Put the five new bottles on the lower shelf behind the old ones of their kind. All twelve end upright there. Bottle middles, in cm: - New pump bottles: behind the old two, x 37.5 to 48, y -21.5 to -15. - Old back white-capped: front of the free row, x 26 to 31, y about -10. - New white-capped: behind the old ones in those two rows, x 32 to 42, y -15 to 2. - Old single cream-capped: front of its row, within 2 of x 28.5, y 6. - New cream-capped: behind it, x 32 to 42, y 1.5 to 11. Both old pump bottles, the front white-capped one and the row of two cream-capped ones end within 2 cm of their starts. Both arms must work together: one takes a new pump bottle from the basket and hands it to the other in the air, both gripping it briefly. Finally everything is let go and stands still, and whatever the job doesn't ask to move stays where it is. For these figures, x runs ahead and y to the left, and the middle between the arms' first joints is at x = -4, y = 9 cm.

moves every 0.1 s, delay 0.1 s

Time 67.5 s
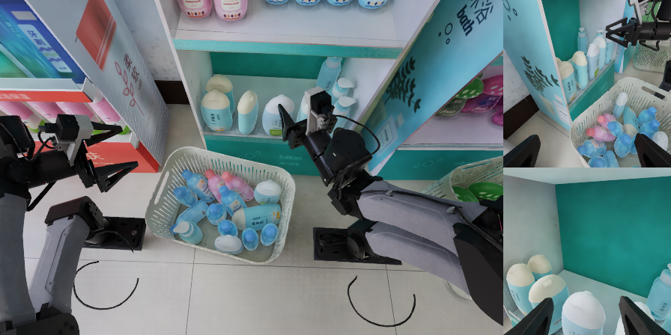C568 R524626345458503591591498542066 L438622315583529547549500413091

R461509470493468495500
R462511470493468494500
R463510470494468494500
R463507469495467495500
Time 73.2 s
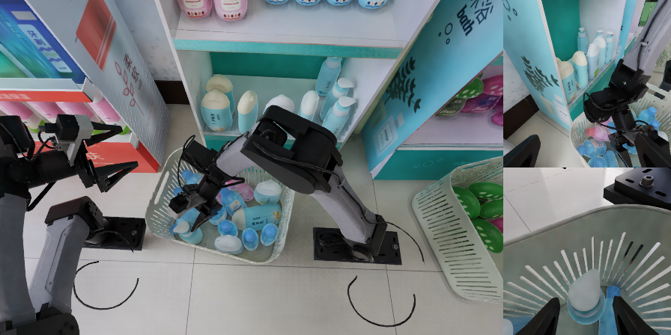C568 R455684285446553434424503565054 L438622315583529547549500413091

R499515484500489500500
R498518483500489500500
R496517486501491500500
R495514489502492501500
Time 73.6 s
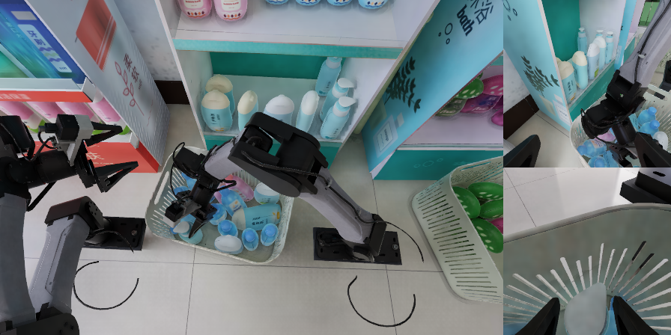C568 R453688281453553429418503557054 L438622315583529547549500413091

R498508494501495501500
R501505497501497501500
R504504499
R504504499
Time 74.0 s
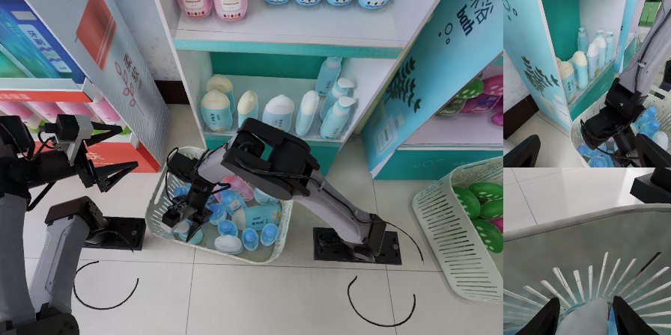C568 R451690279455553428415501553054 L438622315583529547549500413091

R504504499500499500460
R504504499500499500460
R504504500500499499461
R503504500500499499462
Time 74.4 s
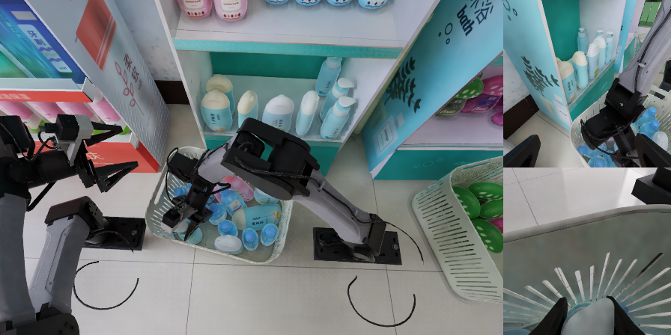C568 R451690278456553427415500552039 L438622315583529547549500413091

R503504500500500499462
R500491501501500500490
R498479502501501502490
R502474503499502500490
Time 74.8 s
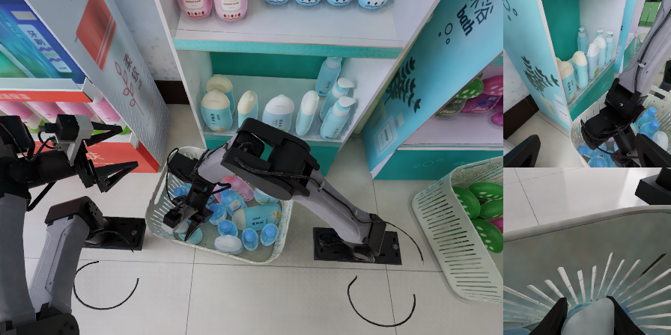C568 R451690278456553427414500552039 L438622315583529547549500413091

R506470503497504499490
R505462504497505502490
R502454507497506505490
R500444512497508508490
R498434516497510511490
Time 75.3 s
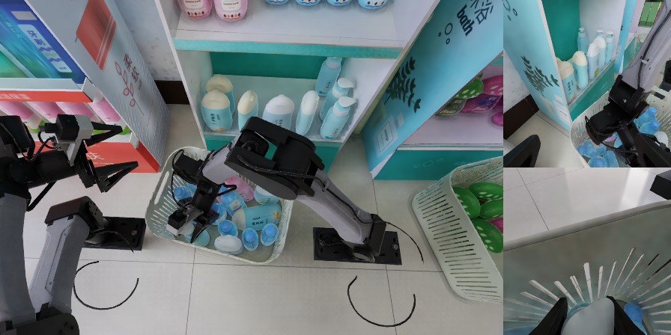C568 R456689277457553427416506553039 L438622315583529547549500413091

R500422519495514514490
R500415521493517517490
R494427517494513517490
R492427517494515520490
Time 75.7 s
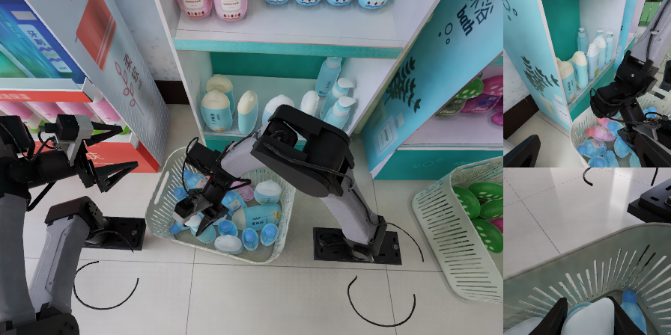C568 R462676281447550431424507564039 L438622315583529547549500413091

R494425518494517522490
R502421521494521523490
R494427520496516522490
R491424524499517525490
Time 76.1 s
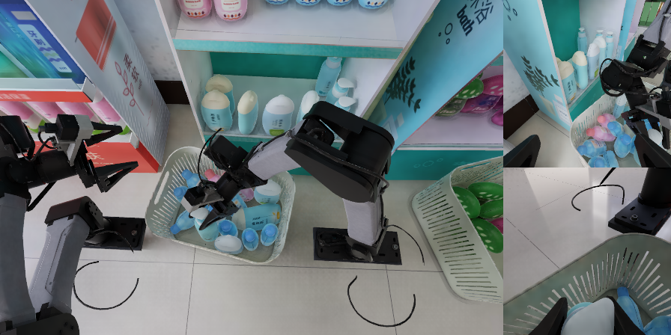C568 R466667284432542440437508577039 L438622315583529547549500413091

R494423524500518527490
R504420525499521528490
R499428523502517525490
R498425526505518528490
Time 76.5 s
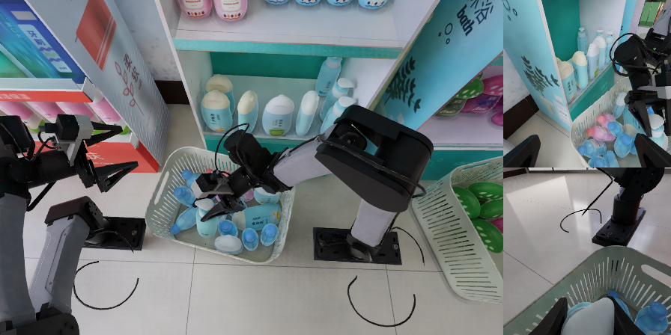C568 R469656288418530452453509588039 L438622315583529547549500413091

R501422527506520529490
R502431523506517526490
R504426525507519528490
R506421528509522530490
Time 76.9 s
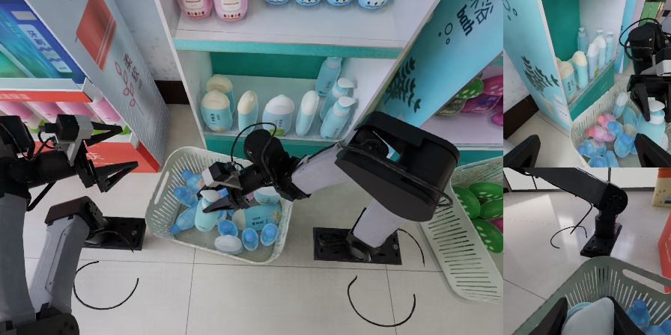C568 R471649291410522463463508593039 L438622315583529547549500413091

R506429524509519527490
R508424526510521529490
R504431522511516526490
R511427524511520527490
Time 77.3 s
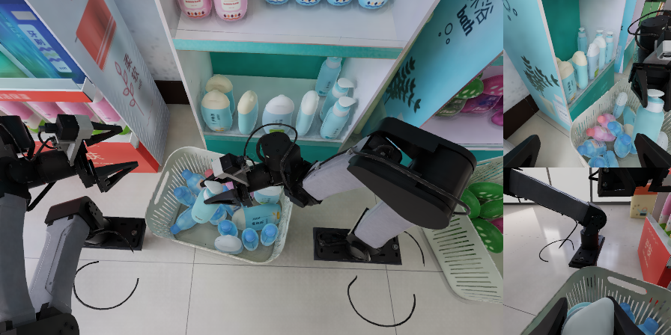C568 R473642295404514476476505597039 L438622315583529547549500413091

R515421527512524529490
R514426524512521528490
R516423527513523530490
R512430523512518527490
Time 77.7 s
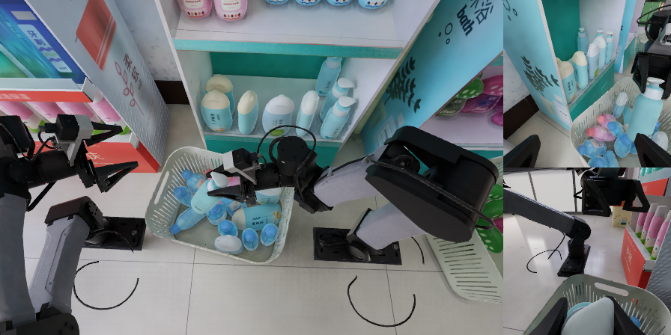C568 R476636299401507489490502599039 L438622315583529547549500413091

R518426525513522528490
R516428520513518527490
R521422523514522529490
R518427519513519527490
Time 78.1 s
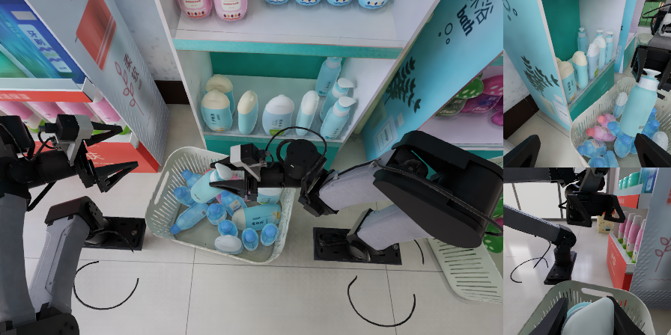C568 R478633303400502502502500600039 L438622315583529547549500413091

R523423523514523529490
R520427519514519527490
R518431514513515526490
R523425516515518528490
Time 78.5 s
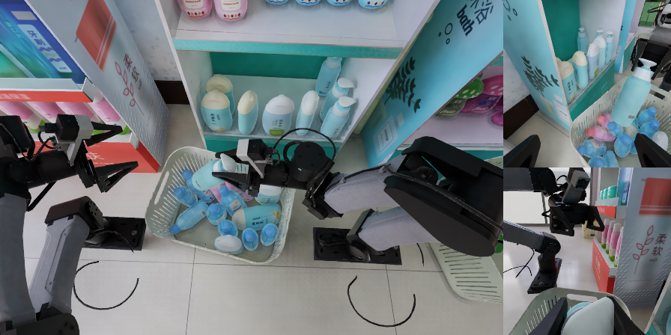C568 R481629308401498516516497599039 L438622315583529547549500413091

R522427513514516527490
R521428510514514526490
R525422514516518528490
R524426512516516527490
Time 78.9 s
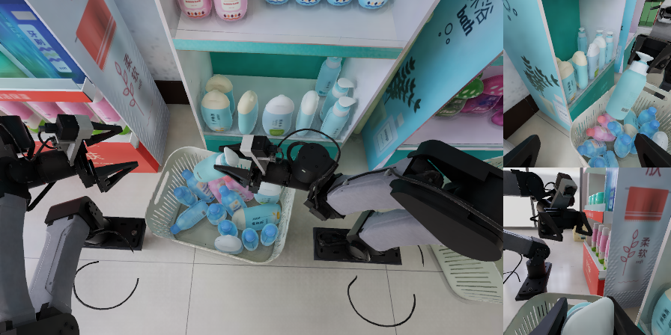C568 R483626311403495524524496597039 L438622315583529547549500413091

R523429509515514526490
R527425512517518527490
R526426510517516527490
R525427507517514526490
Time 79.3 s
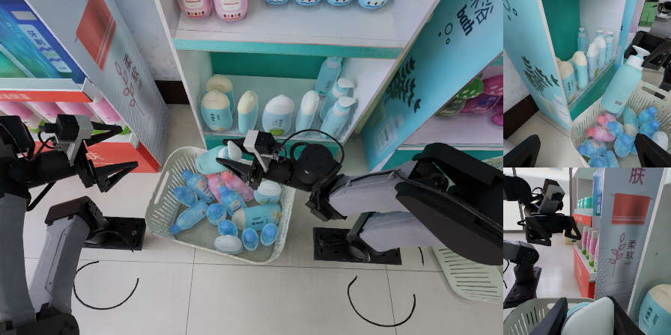C568 R484624314405492531532495595039 L438622315583529547549500413091

R522430503516511525490
R528425508518516526490
R527425507517515526490
R526427505517514526490
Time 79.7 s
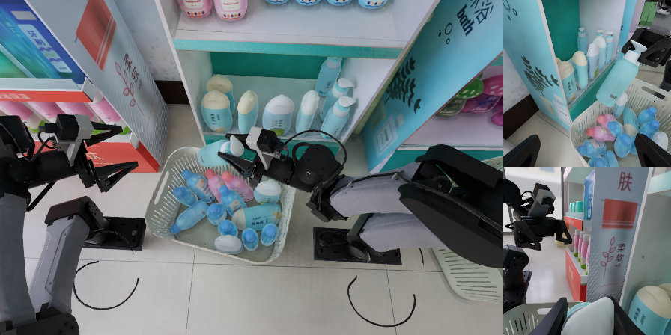C568 R486622317408490538538493592039 L438622315583529547549500413091

R524431501516511525490
R529426507517516526490
R529427506517515526490
R528427505517514526490
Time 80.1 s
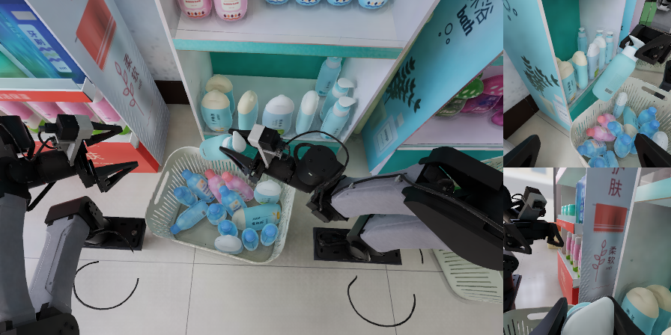C568 R487621319411488543544491589039 L438622315583529547549500413091

R526429501516510525490
R525430498516508525490
R524430497516507525490
R524431497516507525490
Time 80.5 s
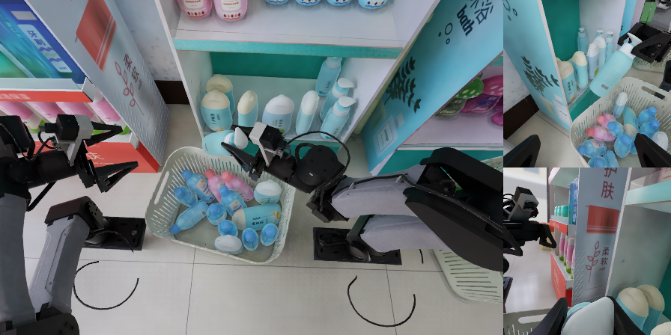C568 R488620320413486547548490587039 L438622315583529547549500413091

R525434505516513522490
R525443510515517518490
R521455513513518513490
R513467509511513509490
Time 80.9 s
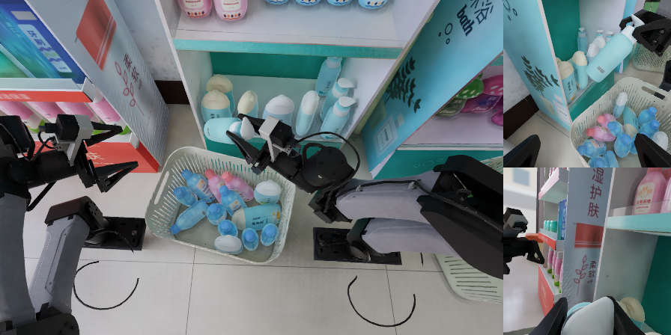C568 R492612323419476554558487581039 L438622315583529547549500413091

R508472505510507508490
R504474501509503507490
R501477500508501506490
R500480500507501505490
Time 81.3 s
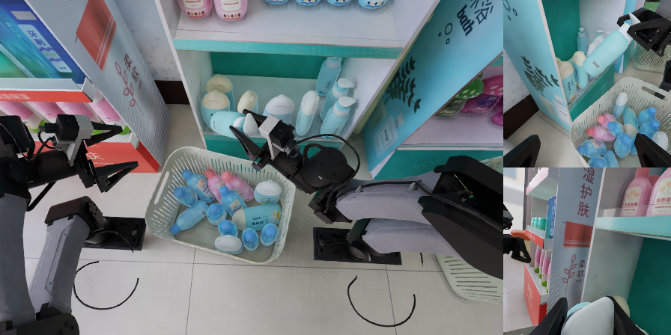C568 R494611325423476559563483576039 L438622315583529547549500413091

R498482500506501504490
R497483500506500504490
R498482500506500505490
R498479500506500507490
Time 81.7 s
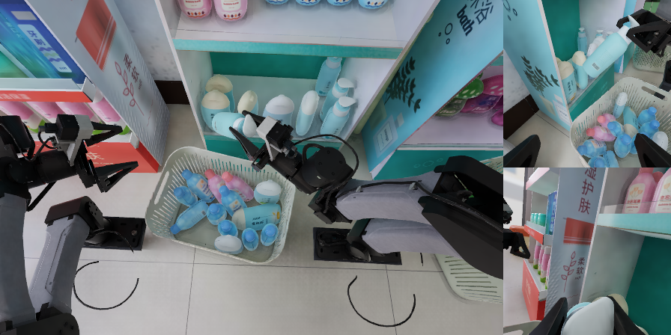C568 R493613325423478559563481575039 L438622315583529547549500413091

R499478500506500507490
R499476499506500508490
R500475499506500508490
R500475499506500508490
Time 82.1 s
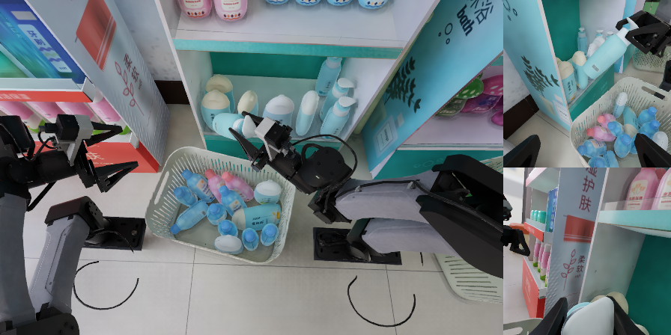C568 R493614325422479560563480575039 L438622315583529547549500413091

R500476499506500508490
R501478499505500508490
R502481498504500507490
R504484498504500506490
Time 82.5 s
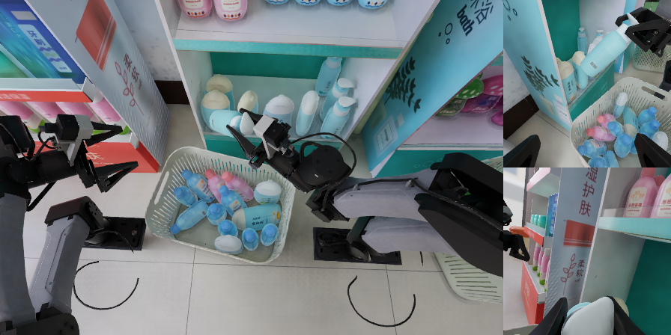C568 R492611325423476559563480575039 L438622315583529547549500413091

R503487499503500505490
R503491499502500503490
R502496500
R501499500
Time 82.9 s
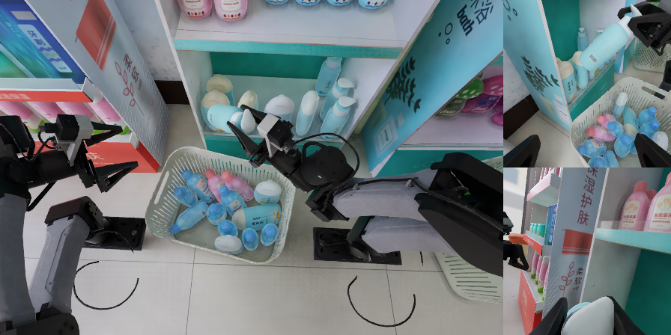C568 R493608325424471558564480574039 L438622315583529547549500413091

hold
hold
R503502508499504498490 L502505501500502504500
R506504517498509496490 L504509503500503509500
R512498527499515496490 L513514500500508511500
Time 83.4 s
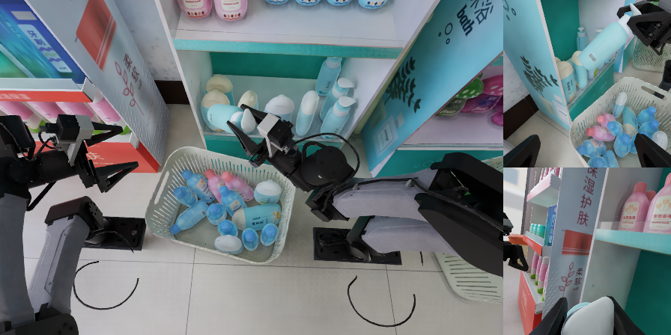C568 R493607325424471559565481574039 L439622314584530545548500412091

R517493535500520497490 L518517498501510512500
R521490541502524498490 L522522497499512512500
R523489543503526499490 L522523499499511512500
R517497533501520498490 L513517506500505509500
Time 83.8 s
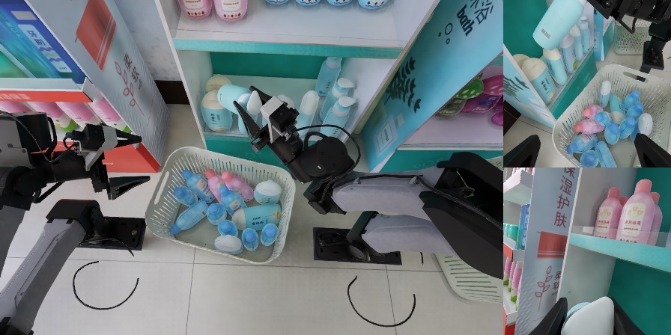C568 R498602334436468570577480561039 L447627309588540527528504404091

R516507534499520495490 L514518506500506508500
R517513536498522493490 L517520504501509509500
R518521541497524491490 L524523496502516510500
R519528543495526489490 L525524495504518510500
